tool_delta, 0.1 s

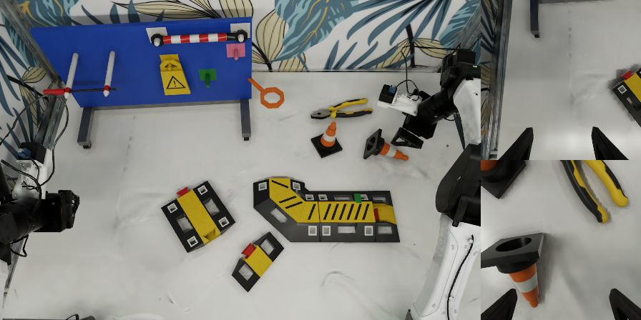R 388 791 517, -26 94 21, 45 -7 89, 91. L -357 643 263, 1 82 57, 100 -1 -2, 57. Camera 861, -2 88 48, 100 2 0

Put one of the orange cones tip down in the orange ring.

R505473480506493495500 L500500500500500500501
